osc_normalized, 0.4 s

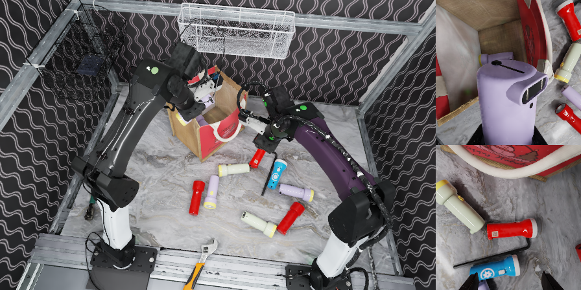R 382 -97 199, 33 18 -93, 87 -44 22, 57. L 393 126 309, 43 -19 -88, -74 -64 -22, 36. Camera -85 20 884, 53 4 -85, 11 -99 2

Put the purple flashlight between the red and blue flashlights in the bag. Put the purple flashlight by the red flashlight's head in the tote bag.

[-0.150, -0.248, -0.206, -0.145, 0.134, 0.114, -0.24, 0.300, -0.110, -0.030, -0.155, -0.095, 0.169, 0.74]
